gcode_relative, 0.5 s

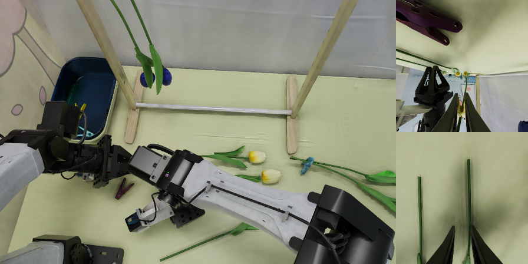R 130 93 28, -17 15 -97, 83 56 -6, 29. L 212 188 85, 9 -78 -62, 99 16 -5, 14. Camera 60 -2 715, 36 9 -93, 10 -99 -6

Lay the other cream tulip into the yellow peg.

T1 G91 G1 X1.9 Y-2.6 Z-15.0 A0.3 B-0.1 C-0.1 S29.7
T2 G91 G1 X0.0 Y0.0 Z0.0 A0.0 B0.0 C0.0 S8.7
